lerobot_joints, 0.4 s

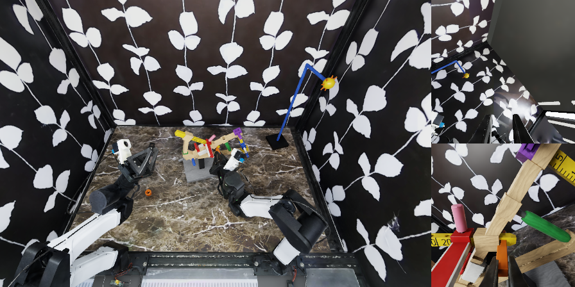R joints 42 93 36 61 28 38, 378 -66 217, 97 24 5, 22 -73 -65, 11. L joints -17 62 25 85 31 -98, 241 143 412, 41 -65 64, -63 30 72, 23. Camera -118 -48 892, 64 -1 -77, 0 -100 1
{"right_j1.pos": 42.3, "right_j2.pos": 92.7, "right_j3.pos": 35.7, "right_j4.pos": 60.7, "right_j5.pos": 28.0, "right_j6.pos": 38.4, "right_grip.pos": 12, "left_j1.pos": -16.8, "left_j2.pos": 62.3, "left_j3.pos": 25.5, "left_j4.pos": 85.1, "left_j5.pos": 30.7, "left_j6.pos": -97.9, "left_grip.pos": 25}

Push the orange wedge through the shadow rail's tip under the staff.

{"right_j1.pos": 43.9, "right_j2.pos": 88.9, "right_j3.pos": 32.2, "right_j4.pos": 60.2, "right_j5.pos": 30.3, "right_j6.pos": 38.4, "right_grip.pos": 0, "left_j1.pos": -16.8, "left_j2.pos": 62.3, "left_j3.pos": 25.5, "left_j4.pos": 85.1, "left_j5.pos": 30.7, "left_j6.pos": -97.9, "left_grip.pos": 25}
